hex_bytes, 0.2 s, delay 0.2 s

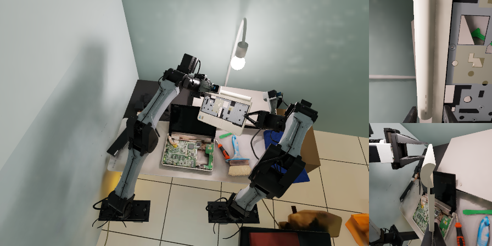R 250 692 448, -73 43 53, 65 69 32, 3. L 111 719 606, 72 65 25, -26 58 -77, 34. Camera 931, -1 86 52, 100 1 0

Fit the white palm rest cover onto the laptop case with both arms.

80A7FD80380680D7FFFFF800806802800800800A64
